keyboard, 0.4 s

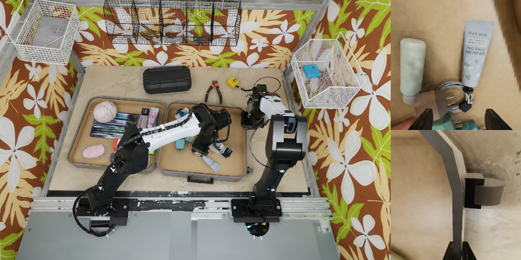R 252 906 504, -15 99 7, 98 15 -8, 9. L 62 867 380, 10 100 1, -52 6 -85, 55. Camera 958, 2 88 47, 100 -2 0

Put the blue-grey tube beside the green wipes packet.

R> x4 L> d5 f2 s3 e3
